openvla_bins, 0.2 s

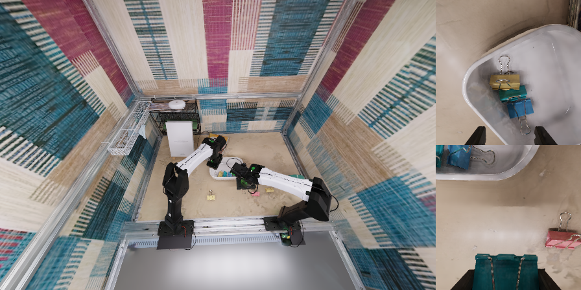R 155 248 800, 0 47 88, 100 -3 1, 49. L -11 138 870, 10 56 82, 43 -77 47, 41. Camera 901, -2 -63 -78

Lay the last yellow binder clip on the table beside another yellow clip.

128 128 128 128 128 128 103 128 140 148 118 121 131 116
